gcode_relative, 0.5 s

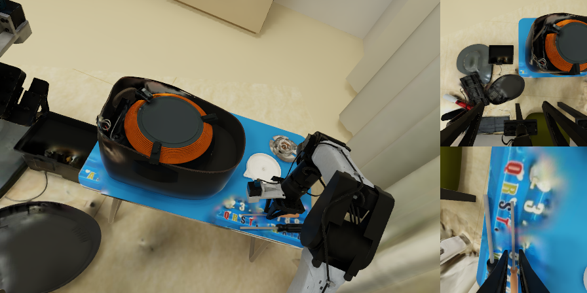R 371 -267 16, -27 17 -95, 94 26 -23, 19. L 276 270 311, 47 -1 -88, -2 -100 0, 95. Camera 2 1 700, 61 -11 -78, 16 -95 26

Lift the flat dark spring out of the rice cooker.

T1 G91 G1 X7.0 Y0.1 Z40.4 A-0.2 B-1.4 C-0.9 S19.4
T2 G91 G1 X76.7 Y-34.5 Z-23.1 A2.6 B5.0 C-14.5 S49.9
